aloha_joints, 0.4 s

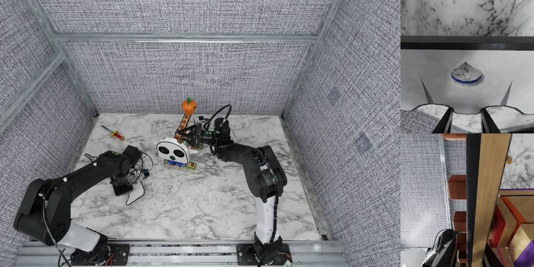R joints 22 116 69 46 -60 90, 419 18 206, 15 99 -1, -1 -1 -100, 26. L joints -19 87 53 -59 -17 40, 236 274 59, 6 30 -95, -86 -47 -20, 33. Camera -128 -60 869, 64 -1 -77, 0 -100 1
[-0.331, 1.512, 0.930, -1.028, -0.304, 0.698, 0.36, 0.377, 2.024, 1.210, 0.809, -1.043, 1.569, 0.28]

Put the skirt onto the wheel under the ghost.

[-0.600, 1.106, 0.638, -0.911, -0.447, 0.313, 0.00, 0.377, 2.024, 1.210, 0.809, -1.043, 1.569, 0.00]
